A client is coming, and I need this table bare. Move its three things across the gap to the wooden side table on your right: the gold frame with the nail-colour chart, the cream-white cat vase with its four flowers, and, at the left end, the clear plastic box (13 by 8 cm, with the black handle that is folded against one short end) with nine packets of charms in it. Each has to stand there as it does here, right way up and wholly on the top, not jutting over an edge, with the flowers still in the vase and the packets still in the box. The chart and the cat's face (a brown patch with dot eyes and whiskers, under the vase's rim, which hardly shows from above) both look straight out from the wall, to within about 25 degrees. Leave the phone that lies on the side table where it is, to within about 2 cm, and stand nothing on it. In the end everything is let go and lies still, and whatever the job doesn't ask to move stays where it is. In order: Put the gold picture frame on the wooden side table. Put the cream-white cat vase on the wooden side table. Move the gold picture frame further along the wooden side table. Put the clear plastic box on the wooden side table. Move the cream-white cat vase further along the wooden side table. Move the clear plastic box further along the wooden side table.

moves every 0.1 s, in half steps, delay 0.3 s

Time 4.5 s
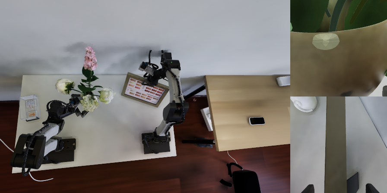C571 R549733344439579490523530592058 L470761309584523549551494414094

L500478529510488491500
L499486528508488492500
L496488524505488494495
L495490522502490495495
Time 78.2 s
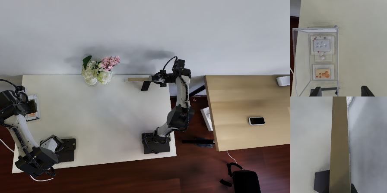C571 R560731343428568512486470594019 L395754299496593536597496522045

R497478501508498501490
R497480501507498503490
R498486499507500503490
R496488498505500502490
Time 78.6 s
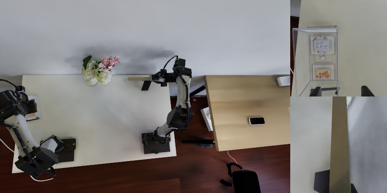C571 R560728343428568512486469594019 L395754299496593536597496522045

R496490498505500502490
R496492498505500502490
R497496501
hold
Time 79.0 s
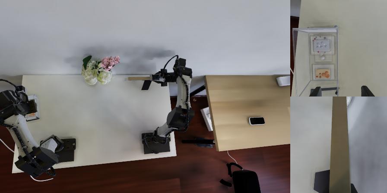C571 R560727343428568513486468594019 L395754299496593536597496522045

R499506502
R501506503
R501506503
R499506502
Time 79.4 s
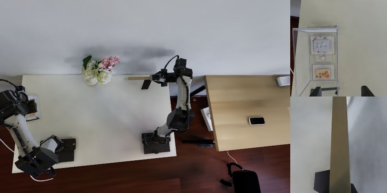C571 R559725343428567514487466593019 L395754299496593536597496522045

R499504502
hold
hold
hold
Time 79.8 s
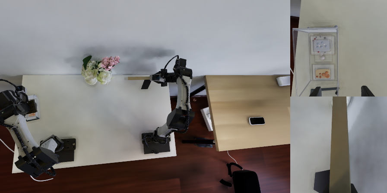C571 R559726343427567514487466593019 L395754299496593536597496522045

R506492481
R513484460500504500490
R527472433500518500490
R543460414498528499490
R554456419497546501490
R560458430495556502490
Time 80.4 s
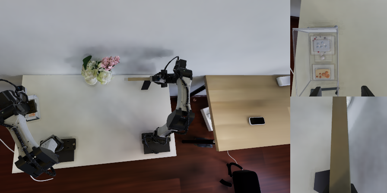C571 R560726340428567515488465593019 L395754299496593536597496522045

R563474447492564503490
R566484464490566502490
R572494477490570502490
R578500487492570499490
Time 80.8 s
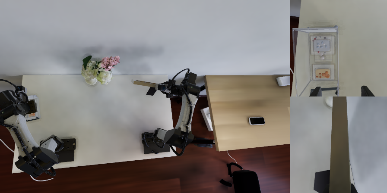C571 R568717326433566534509462592019 L395754299496593536597496522045

R587504493493574497490
R594506496494574495490
R601506499496576494490
R607506502497576492490
